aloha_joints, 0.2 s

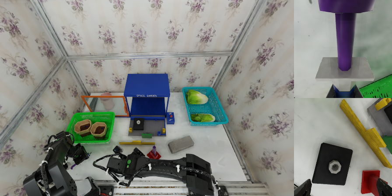R joints 80 116 92 -55 26 26, 145 103 99, 47 10 -88, 70 -65 30, 95. L joints 35 79 42 -53 10 -97, 181 396 49, 12 -13 -98, 75 66 0, 22. Camera -60 -4 860, 66 2 -75, 0 -100 -3
[0.608, 1.375, 0.732, -0.929, 0.166, -1.685, 0.23, 1.403, 2.021, 1.602, -0.953, 0.451, 0.459, 0.99]

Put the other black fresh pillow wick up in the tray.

[0.608, 1.375, 0.732, -0.929, 0.166, -1.685, 0.15, 1.350, 2.037, 1.661, -1.031, 0.283, 0.616, 1.00]
